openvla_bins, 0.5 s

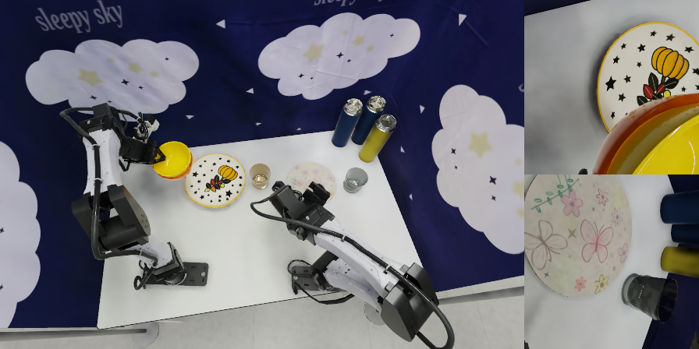R 154 74 877, 34 -29 89, 48 -77 -43, 91. L -320 -52 882, 36 16 92, 93 5 -37, 15. Camera 937, 0 -47 -88

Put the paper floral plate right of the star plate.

142 115 113 124 112 156 255 169 113 128 130 137 145 32
